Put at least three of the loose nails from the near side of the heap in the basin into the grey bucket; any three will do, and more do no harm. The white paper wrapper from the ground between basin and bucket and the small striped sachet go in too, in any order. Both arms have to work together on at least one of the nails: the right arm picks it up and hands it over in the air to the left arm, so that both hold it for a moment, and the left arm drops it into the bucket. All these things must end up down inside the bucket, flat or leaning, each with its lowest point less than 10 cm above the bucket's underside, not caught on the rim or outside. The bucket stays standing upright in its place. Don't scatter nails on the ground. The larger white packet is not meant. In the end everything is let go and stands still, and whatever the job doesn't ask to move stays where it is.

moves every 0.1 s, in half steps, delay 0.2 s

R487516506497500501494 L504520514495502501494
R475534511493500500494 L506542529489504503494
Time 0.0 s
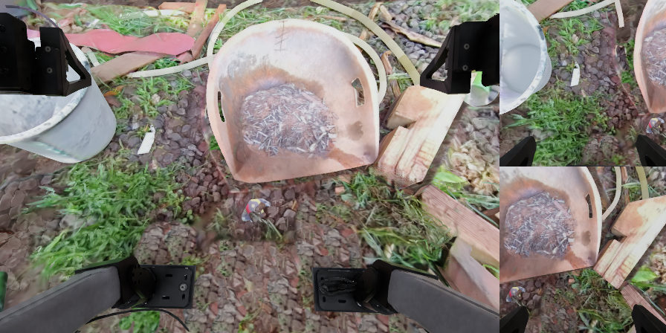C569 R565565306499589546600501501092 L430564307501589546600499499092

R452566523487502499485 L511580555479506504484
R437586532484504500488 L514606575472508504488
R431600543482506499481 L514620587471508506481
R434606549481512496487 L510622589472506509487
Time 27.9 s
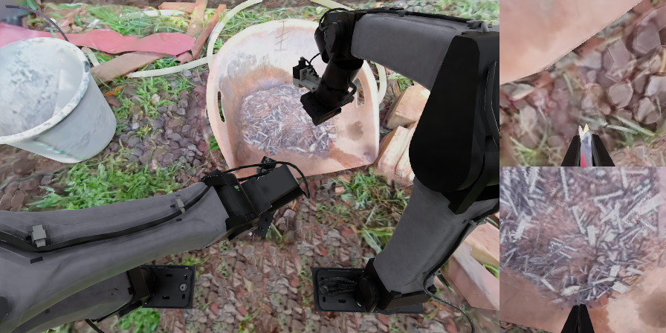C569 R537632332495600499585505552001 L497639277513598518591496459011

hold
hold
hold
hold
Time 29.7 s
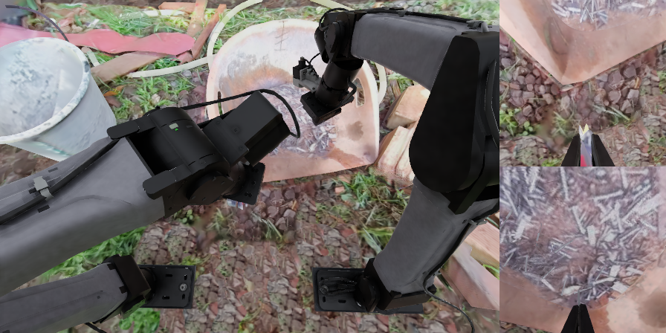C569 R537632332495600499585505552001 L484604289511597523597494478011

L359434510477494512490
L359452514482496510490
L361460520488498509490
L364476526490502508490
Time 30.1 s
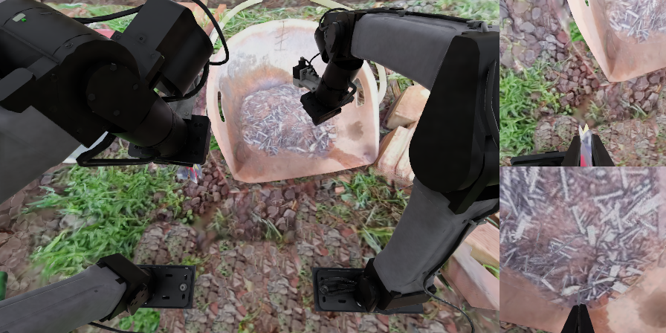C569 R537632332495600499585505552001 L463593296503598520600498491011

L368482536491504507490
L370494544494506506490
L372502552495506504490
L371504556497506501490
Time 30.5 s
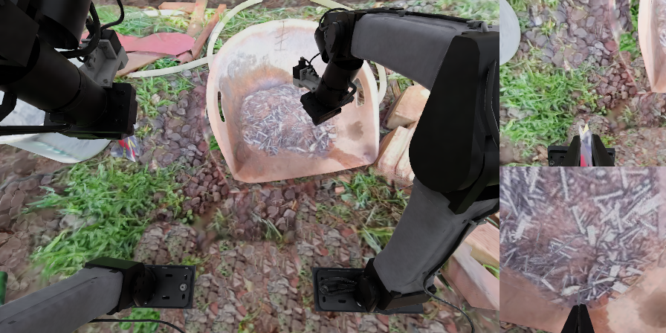C569 R537632332495600499585505552001 L438587303495598520600505502011

L371500565502506501490
L369500572504506500490
L369500576507504500490
L366500581509504501490
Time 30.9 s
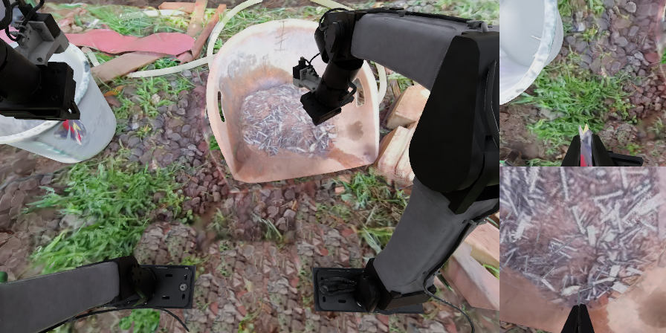C569 R537632332495600499585505552001 L415586310489598517599510508011

L363500582511502502490
L367512579511500502490
L368522578512498503490
L394556565501500494490
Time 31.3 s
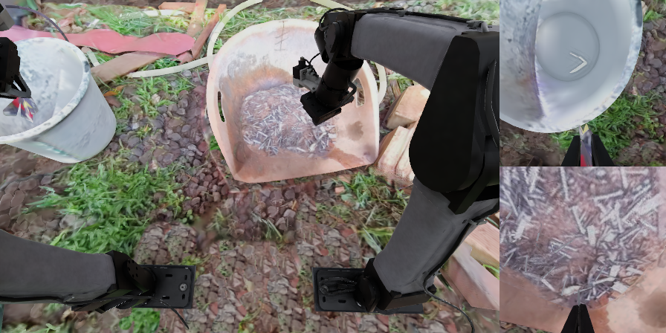C569 R537632332495600499585505552001 L392585320484597519598513514011

L414582556490502485490
L450614538479504476490
L477636519472506469490
L504648498468506465490
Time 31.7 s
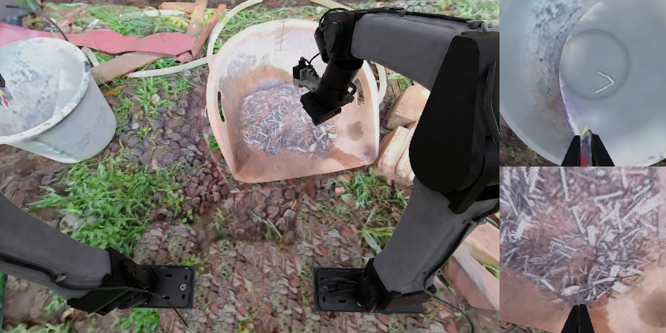C569 R537632332495600499585505552001 L375593330483597516597514517011

L509646493469504466490
L509640493480504472490
L509638493490502478490
L509636493496502484490
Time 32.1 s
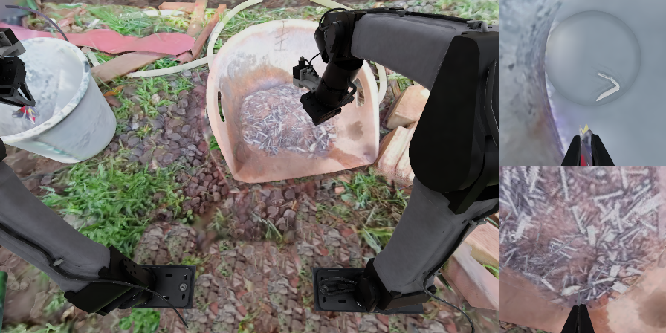C569 R537632332495600499585505552001 L375615329495600499599505515011

L502634504503502488490
L496608511508502491490
L495590516508502491490
L497568512506502490540
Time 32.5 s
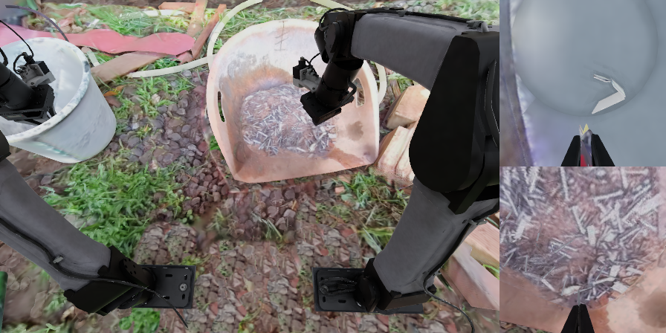C569 R537632332495600499585505552001 L376630328497600496599503514011

L501552505504502489540
L505546499503502488540
L509542493501502487517
L510540492499502486510
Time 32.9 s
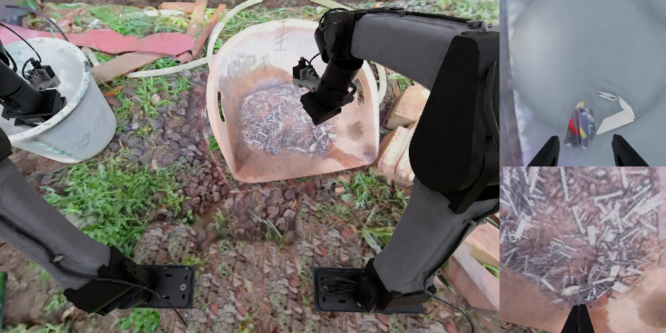C569 R537632332495600499585505552001 L374632330496600499599505515055

L511538493499502486500
L509534493498502487500
L508526495498500492500
L505514499
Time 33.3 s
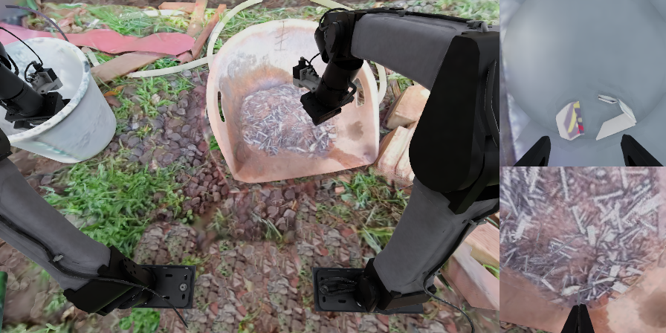C569 R537632332495600499585505552001 L375636329500600498599500514065

L503502499
hold
hold
hold
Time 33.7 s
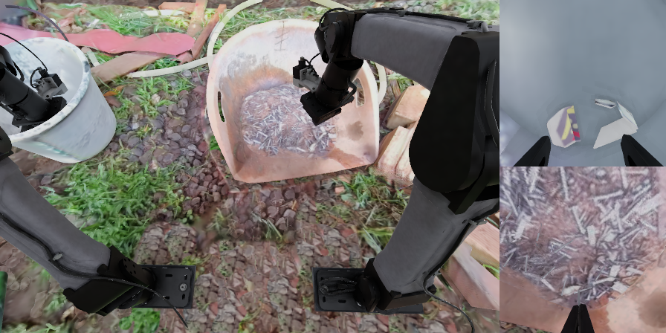C569 R537632332495600499585505552001 L376637329502600498599498514065

R494490499507494504499 L500468500
R490482497513490510499 L500436500
R483472497520484517499 L500384500
R478458498528478523499 L501340498
R471446506536476526499 L505318491511500509500
R471444513539474528499 L513316478520500514500
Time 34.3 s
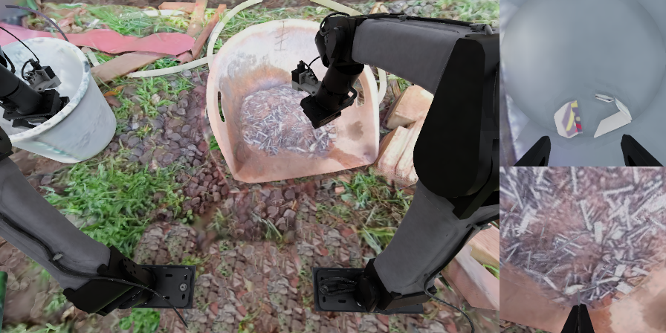C569 R536632329492600501582506557001 L374626332500600502599500514065

R471448513537474529499 L535334468524500519500
R471452513537474529499 L544334480532500524500
R470452512538474530499 L584366492526488504485
R468450511538474530499 L613400509519478483485
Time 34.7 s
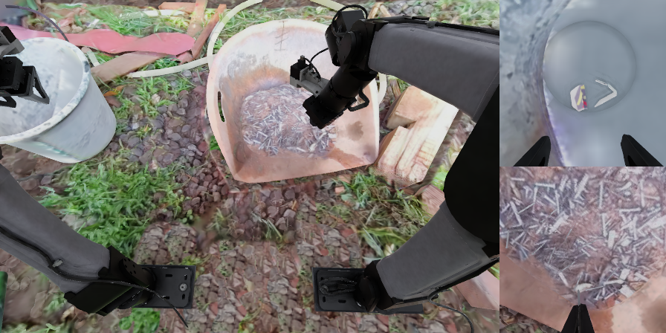C569 R533626328480597512575507566001 L375603330492599512599506514065

R465446512540474531499 L652444518510470464477
R464446514540474531499 L674464512504464454485
R462446513540472531499 L684466504504460449478
R461446512540472531499 L689466495503456448486
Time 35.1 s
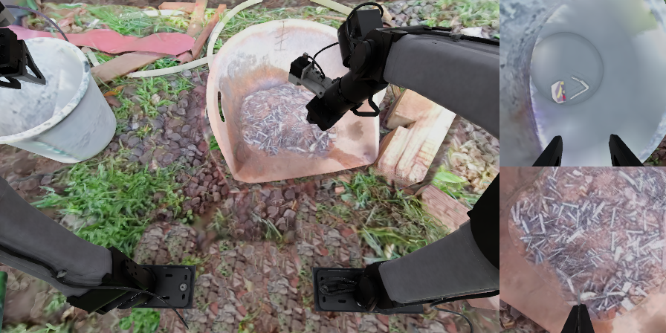C569 R530622328467592521567507574001 L393595334500598518597495522036

R456444511543472530499 L685464489497454450488
R453442509543472530499 L684466490489452452500
R450438510543472530499 L682472487479450453500
R446436512543472530499 L682478480470450452500
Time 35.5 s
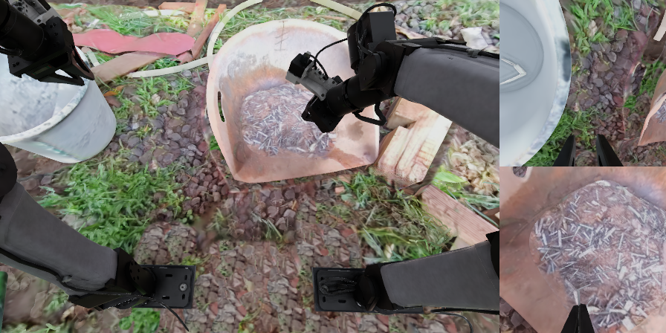C569 R524617327453583529556503583001 L425594335522596517588472540018

R441438509543472533499 L680480471466450452500
R439440506543472533499 L677480468463448453500
R438438503543472533499 L677480468456448453500
R433434503544470531499 L676476474452448455500
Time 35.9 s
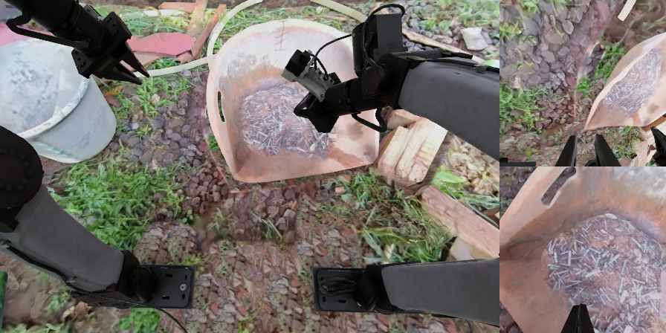C569 R519613327441573534548498588001 L453595333540591506571464561018

R431432503544470531499 L674476480451448457500
R433432503544472531499 L673484486447450457500
R442438500541474529499 L656492492449454461500
R449438500539476525499 L638496495451458464500
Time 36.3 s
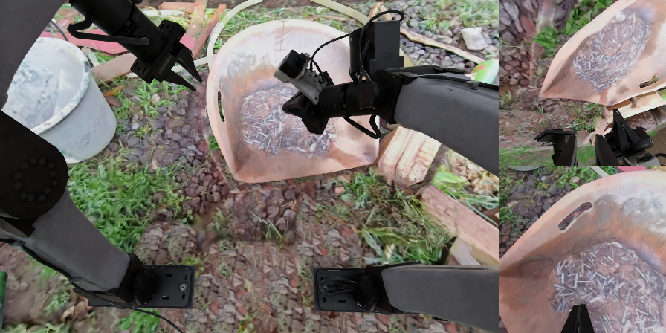C569 R512610328431562536540493591001 L476593330555584497553467578018

R459442499533480522499 L599494498462466473500
R466448499531484518499 L572490501473474479500
R474456496524488514499 L543490502483482485500
R480460495522490510499 L525492501489490491500
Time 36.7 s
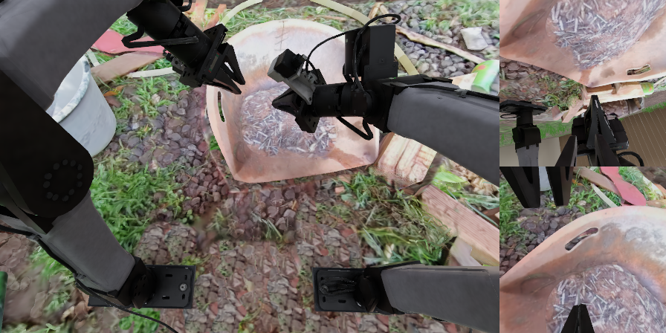C569 R507607328424553537535487593001 L493594329567574492535478591018

R484460495520490509499 L517494499491494495500
R485464494517492510499 L515494497495496497500
R485466494515492509499 L514494496495498497500
R485466494515492509499 L514494496
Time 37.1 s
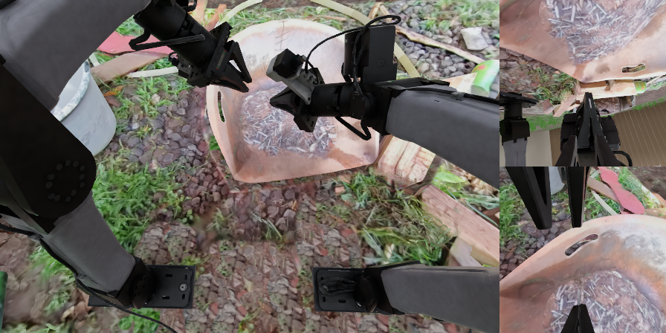C569 R507606328423552537534485593001 L494594329568573492532480592018

R489470496515492506499 L512494495
R492480498510496503499 L508496498
R496494500 L504496500
L501496503
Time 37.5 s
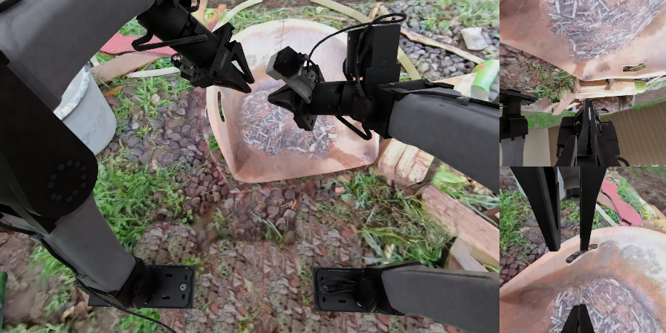C569 R505601328420547538532480593001 L495593329569572491532481593018

L501496503
L501496503
L501496503
hold
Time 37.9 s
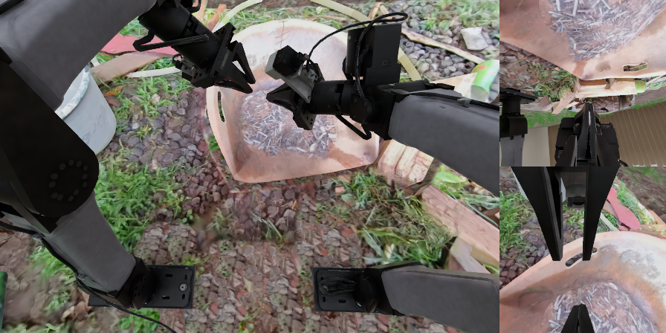C569 R505601328420546538532480593001 L496593329569572491531481593018

hold
hold
hold
hold
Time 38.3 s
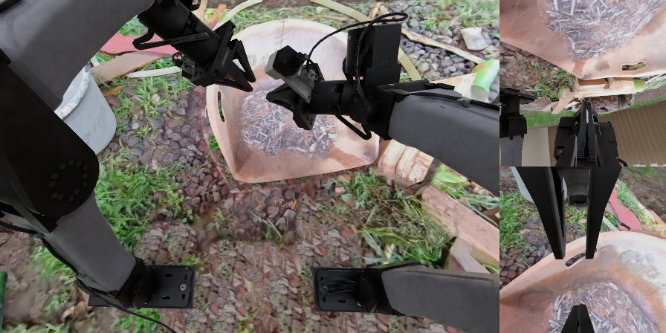C569 R505601328420546538532480593001 L496593329569571491532481593018

hold
L511506497
L520512498
L522514499
L519518500
L513522501
L512526500
L510526499
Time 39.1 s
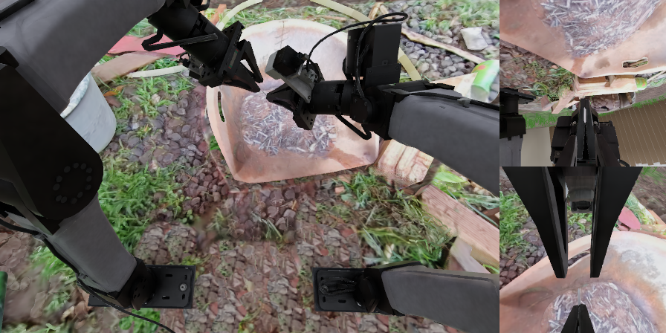C569 R505601328420546538532480593001 L500593329570571491532480592018

L510528499
L508528498
L508530498
L503524499
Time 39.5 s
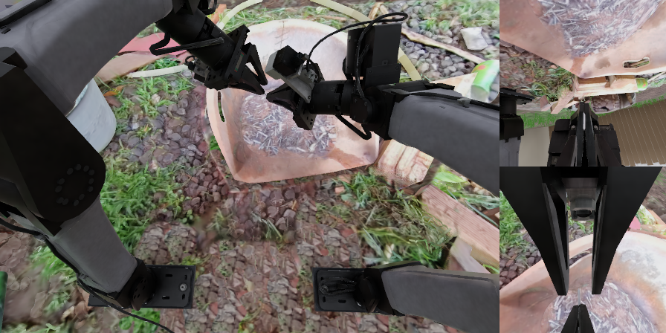C569 R505601328420546538532480593001 L502595328570571491532480593018

L500520500
L497518501
L496518500
L494518499
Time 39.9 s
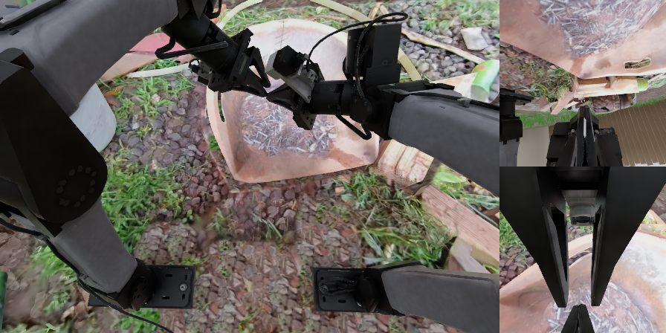C569 R505601328420546538532479592001 L503596329570571491532480593018

L495518497
L496514500
L497508501
L496504502
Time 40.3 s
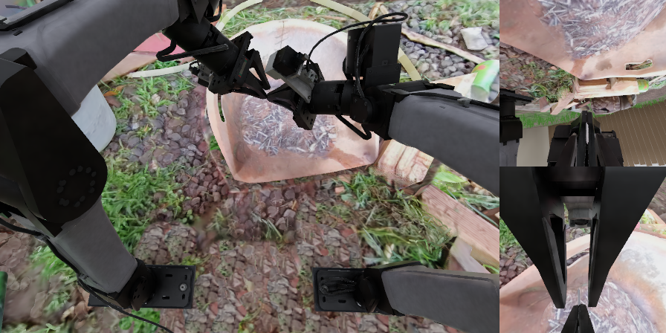C569 R505601328420546538532480592001 L503597328570571490532482593018

L497504501
L497502501
hold
hold
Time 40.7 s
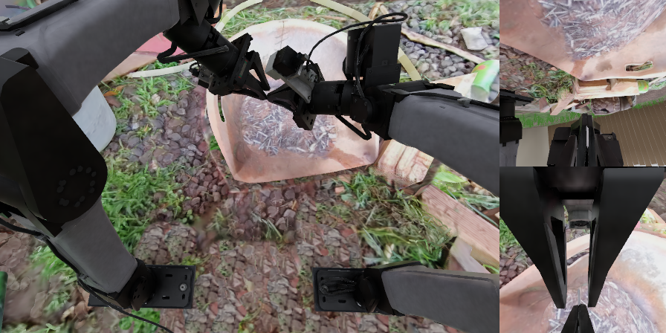C569 R505601328420547538532480593001 L503598328570571490532482593018

hold
hold
L498498499500500500482
L498498499500500500482
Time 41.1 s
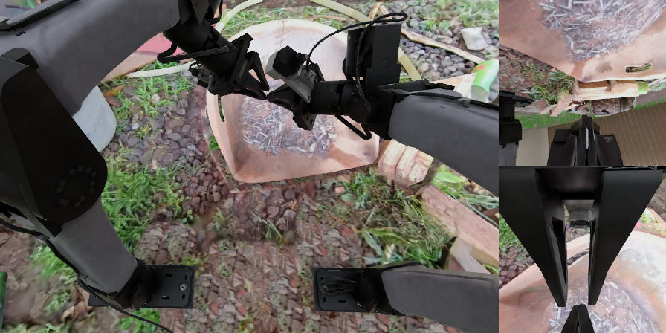C569 R505601328420547538532480593001 L503598328569572491532482593018

L498498499501500498495
hold
hold
L500496500
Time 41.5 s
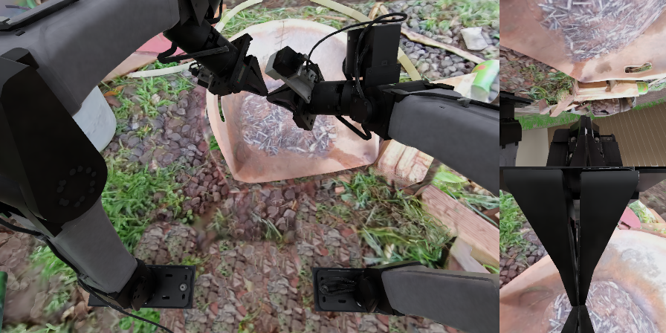C569 R505602328420547538532480593001 L503599328569572491531481593001

R500496500 L500494500
R500496500 L500494500
R500496500 L498496499
R500496500 L500496500
L500496500
R500496500 L501494498
R500496500 L500496500
R500496500 L500496500
R500496500 L500496500
R500496500 L501496498
R500496500 L501496498
R500496500 L500496500
L500496500
R500496500 L501496498
R500496500 L501496498
R500496500502498501519 L500496500
R500496500502498501519 L500496500
R500496500501498503514 L500496500
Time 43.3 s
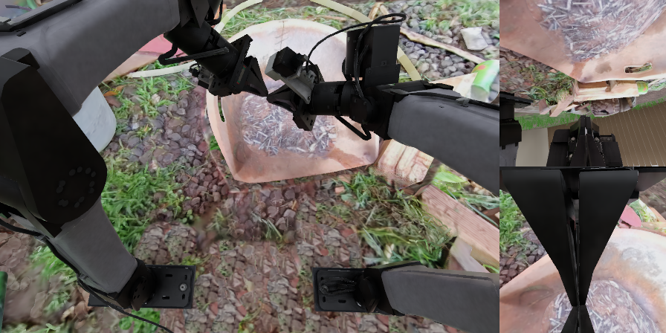C569 R505602328420547538532480593012 L503599328569571491531481593001

hold
R498496499
R498496499
R505494496 L471494502505504508500
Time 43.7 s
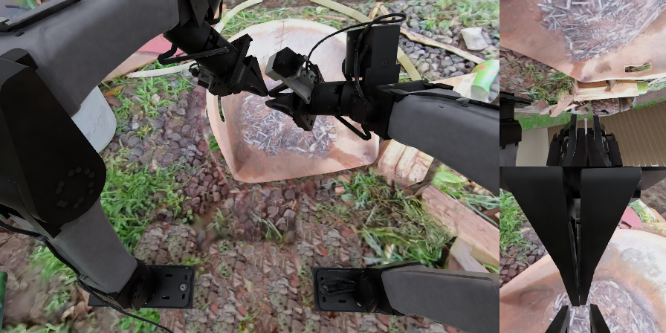C569 R505602327420547537531480593019 L503598328570571491531481593001

R513490494 L444492504511508513500
R526482487 L395486505521514524500
R539478481 L351480512532518533500
R544476477 L325478508537524540500
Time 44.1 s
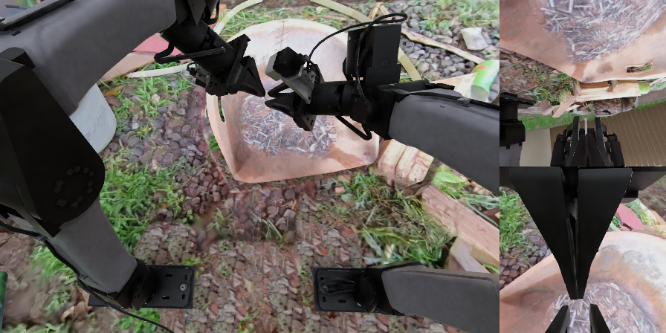C569 R507600327419545537531479593019 L495597330567574493535477591001

R544480473 L320478503538528546500
R546484474490506497500 L323484497536532549500
R550484474488514497500 L322488495535534551500
R554482476484522495500 L321488496535536551500
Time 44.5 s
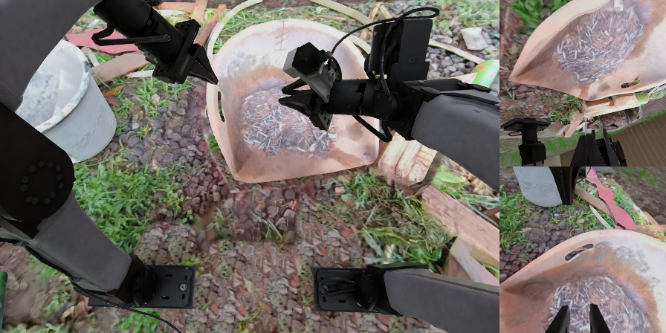C569 R513597325420545539533479592019 L472593333555584504544467584001

R560484477481528496500 L320486498535536551500
R563494479475534495500 L321482501535536551500
R569502481471538494500 L321482501534536553500
R571504482469540493500 L322484499530536552500
